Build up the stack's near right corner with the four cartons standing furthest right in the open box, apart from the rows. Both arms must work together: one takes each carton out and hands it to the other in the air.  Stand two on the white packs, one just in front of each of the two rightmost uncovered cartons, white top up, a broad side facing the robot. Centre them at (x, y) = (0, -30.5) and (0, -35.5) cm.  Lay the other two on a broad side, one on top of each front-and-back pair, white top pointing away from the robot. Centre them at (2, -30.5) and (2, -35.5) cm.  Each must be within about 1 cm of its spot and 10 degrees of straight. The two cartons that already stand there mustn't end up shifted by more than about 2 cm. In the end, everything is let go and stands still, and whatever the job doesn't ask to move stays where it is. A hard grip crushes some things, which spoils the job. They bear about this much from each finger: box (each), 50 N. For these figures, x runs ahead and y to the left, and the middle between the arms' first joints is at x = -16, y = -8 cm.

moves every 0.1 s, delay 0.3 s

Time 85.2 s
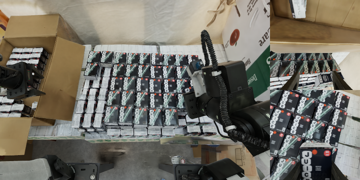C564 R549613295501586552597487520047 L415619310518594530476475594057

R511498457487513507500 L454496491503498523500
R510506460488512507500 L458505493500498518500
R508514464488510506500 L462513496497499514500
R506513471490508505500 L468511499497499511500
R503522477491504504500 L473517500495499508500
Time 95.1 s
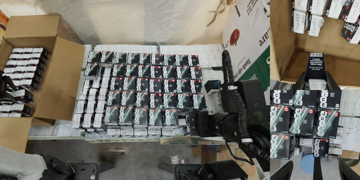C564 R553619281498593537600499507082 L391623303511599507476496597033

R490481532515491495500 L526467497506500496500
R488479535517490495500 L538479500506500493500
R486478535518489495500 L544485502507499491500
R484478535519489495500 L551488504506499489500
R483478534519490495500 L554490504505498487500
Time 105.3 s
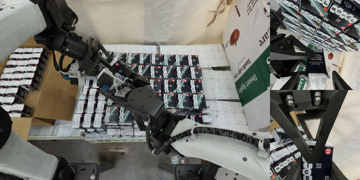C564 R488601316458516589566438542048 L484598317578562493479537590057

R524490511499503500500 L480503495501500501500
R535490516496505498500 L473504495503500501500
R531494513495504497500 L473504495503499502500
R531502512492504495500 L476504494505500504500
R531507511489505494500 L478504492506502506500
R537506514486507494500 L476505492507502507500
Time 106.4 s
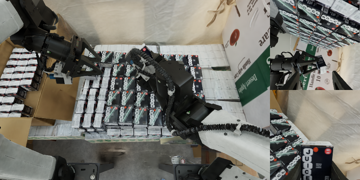C564 R510598326473530592569439540048 L474595315577563500480525595057

R543506498485509498500 L471508495509501512500
R540508494484508499500 L472509495509501513500
R540510489483508499500 L472509495509502513500
R541510486483509500500 L471509496510502514500
R538509485484509501500 L471509497509502514500
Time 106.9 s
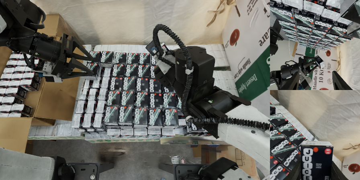C564 R528600328486546588572444540048 L467593314572569508479510597057

R537510481484509502500 L470509497509502515500
R536510477484509503500 L469509497510502515500
R532509477485509503500 L470509497509501515500
R531509473484509504500 L470508497509501515500
R530509470484510505500 L469508498510501516500
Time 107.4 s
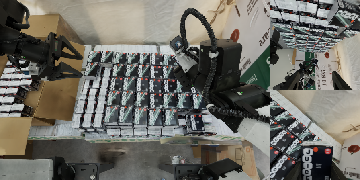C564 R545603324498561579579452539048 L460591313564575516481495598057

R527509470485509506500 L471509499509501515500
R525510466485510507500 L473510500507501514500
R523511463484510507500 L476510503506501512500
R519509466486509507500 L478511504505500511500
R516509462486510508500 L481511505503500509500
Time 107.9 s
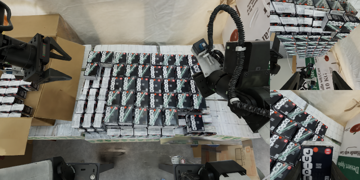C564 R558605315505573568587463533048 L454590310555580524484482597057

R515510458485511509500 L484511505503499508500
R512509462487510508500 L486510506502499507500
R509510459486510509500 L486510506502499507500
R506511455485511511500 L486510506502499506500
R504509460487510510500 L486510506502499506500
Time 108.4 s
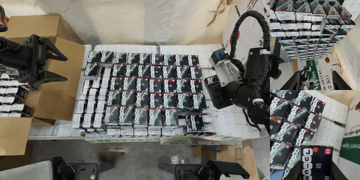C564 R567608302509583555594474523048 L452590309553581525486479597057

R501509457487511511500 L488509505501499505500
R497510453486512513500 L492506504501499504500
R496509460488510511500 L496504503
R494516462488509511500 L498503502
R493524463488508512500
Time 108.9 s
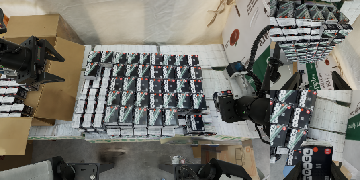C564 R571611289508589544599486510048 L449592310549583526487477596057

R495532470489506510500
R494539477490503508500
R492537485492498507500
R495530492495498505500
R497523497497498503500
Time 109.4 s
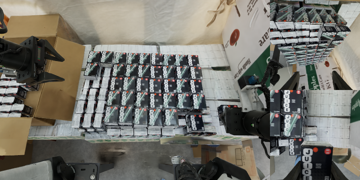C564 R572616279505593536600496497048 L448592310548584527487476596057

R497520498498497502500
R497519497498497502500
R496519496497497502500
R497519496497497503500
R497519495497497503500
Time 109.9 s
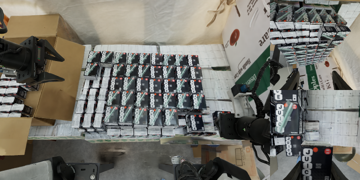C564 R573623279504594535600497497048 L448592310548584527487476596057

R496518495496497503500
R495516494496497503500
R494513494496497503500
R493512493496497503500
R493512493496497503500
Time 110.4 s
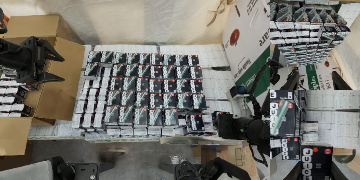C564 R574626280504593536600497496048 L448592310548584527487476596057

R493512492495497503500
R494510493496497503500
R496506495497498502500
R497503497
R498502497
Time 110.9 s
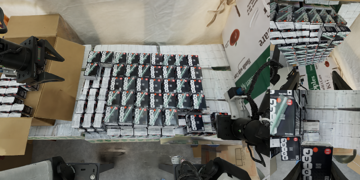C564 R573628279503594534600498498048 L448593311548584527487477596057

R499501497
R499501498
R499501498
R499501498
R499501498
R499500498
R499500498
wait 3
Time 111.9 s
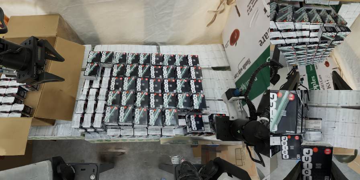C564 R572629278501594533600499500048 L448593311548584527487477596057

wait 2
R501504503
R501509505
R501515507
R502516510
R503513513503501498500
R505507514504501497500
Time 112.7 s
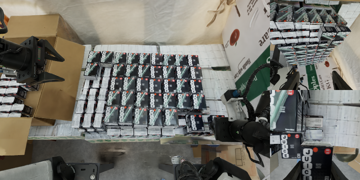C564 R571631277499595530600501499048 L448593311548584527487477596057

R505506513505501497500
R506506512504501497500
R505507510503501497500
R504506509503501497500
R504506509504501497500
